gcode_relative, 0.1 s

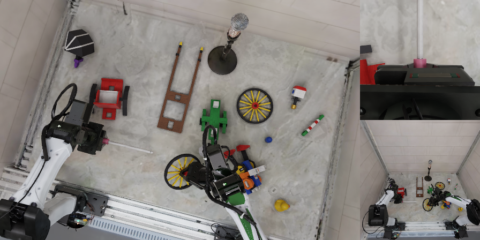R 188 -47 102, -15 62 -77, 24 78 58, 26. L 234 264 90, 2 -26 -97, -100 -1 -1, 20. Camera 236 -15 1139, 13 3 -99, 24 -97 0

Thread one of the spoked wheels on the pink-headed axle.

T1 G91 G1 X1.5 Y0.7 Z4.3 A2.3 B-3.7 C3.9 S13.6
T2 G91 G1 X0.0 Y0.0 Z0.0 A0.0 B0.0 C0.0 S6.4
